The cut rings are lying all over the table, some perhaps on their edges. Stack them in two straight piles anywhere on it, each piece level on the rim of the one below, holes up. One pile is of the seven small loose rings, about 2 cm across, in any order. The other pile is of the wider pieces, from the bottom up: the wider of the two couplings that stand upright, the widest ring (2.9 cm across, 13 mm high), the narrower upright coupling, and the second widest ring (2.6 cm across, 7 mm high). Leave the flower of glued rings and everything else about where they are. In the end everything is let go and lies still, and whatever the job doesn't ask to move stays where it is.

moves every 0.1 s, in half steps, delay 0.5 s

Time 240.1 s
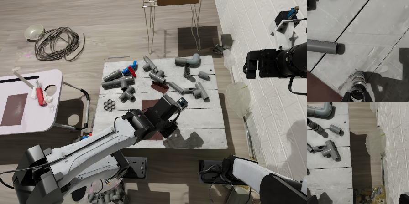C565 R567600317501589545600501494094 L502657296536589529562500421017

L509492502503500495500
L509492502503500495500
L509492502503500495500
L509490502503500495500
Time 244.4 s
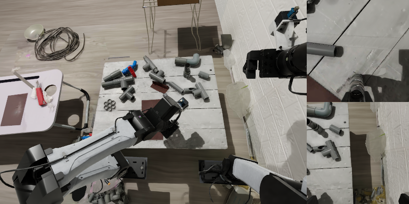C565 R567600317501589545600501494094 L503657296538588530562500421020

L498486501500500500540
L498472501500500500540
L495448495500502500540
L492426494500502500523
L487420489500502500514
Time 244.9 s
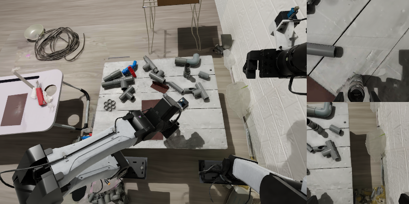C565 R567600317501589545600501494094 L503657296538588530562500421032

L478430481
L470454475496502507500
L468468474494502508500
L473478478494502508500
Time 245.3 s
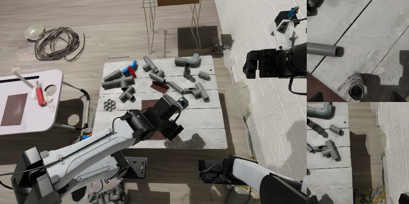C565 R567600317501589545600501494094 L503653296539587530562500421086

L479482483495502505500
L487486489
L492490492
L495490497
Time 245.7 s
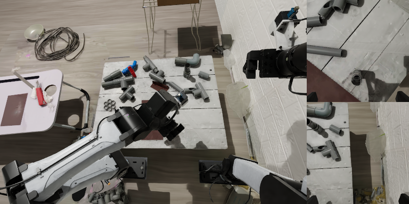C565 R567600317501589545600501494094 L502643295541585532562500421094

L498490499
L499490498
L500488500
L500488500
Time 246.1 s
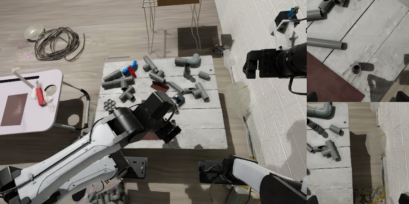C565 R567600317501589545600501494094 L499641293539587530562500421094

L500488500
L500488500
L500488500
L500492500
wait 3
